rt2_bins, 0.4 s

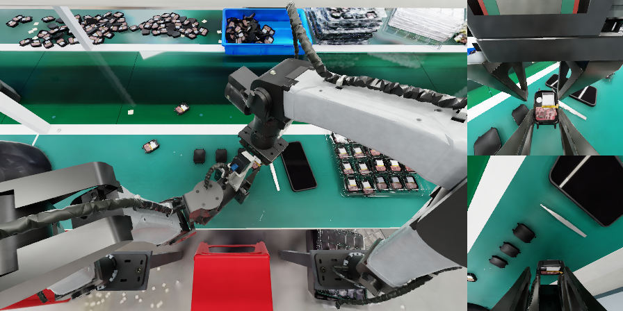R 272 -70 103, -1 1 -100, -70 -72 -1, 48. L 248 -54 84, 70 -69 -21, -70 -71 -1, 36. Camera 57 -2 562, 42 -1 -91, 0 -100 1

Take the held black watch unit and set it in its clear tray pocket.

0 128 128 128 128 128 128 123 128 128 129 128 128 128 255
